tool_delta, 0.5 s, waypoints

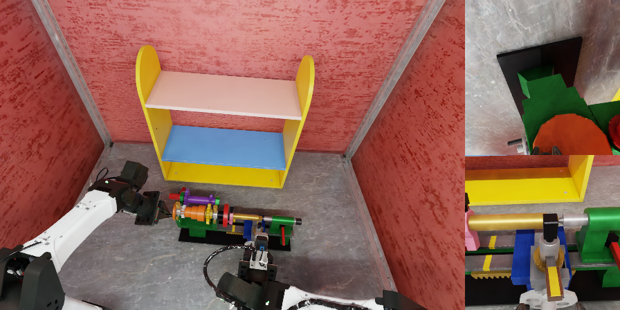R 97 734 273, 11 38 92, 99 -1 -12, 34. L -196 734 378, 46 87 18, 10 -26 96, 9. Camera 882, 2 75 66, 100 -3 0

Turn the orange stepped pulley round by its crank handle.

R500500500500500500499 L515502529502501501491
